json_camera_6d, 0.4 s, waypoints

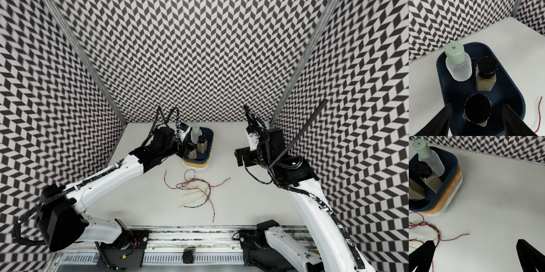R 181 65 599, -16 -8 98, 97 -20 14, 94. L -84 35 697, 49 -17 85, 81 45 -38, 61. Camera 796, -1 -63 -77
{"right": {"position": [0.181, 0.065, 0.599], "rotation": [-0.185, -0.977, -0.108, 0.970, -0.199, 0.139], "gripper": 0.094}, "left": {"position": [-0.084, 0.035, 0.697], "rotation": [0.319, -0.879, -0.354, 0.810, 0.447, -0.380], "gripper": 0.061}}

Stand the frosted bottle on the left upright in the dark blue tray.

{"right": {"position": [0.181, 0.066, 0.599], "rotation": [-0.185, -0.977, -0.106, 0.970, -0.198, 0.139], "gripper": 0.095}, "left": {"position": [-0.120, 0.028, 0.641], "rotation": [0.312, -0.887, -0.340, 0.827, 0.430, -0.362], "gripper": 0.075}}
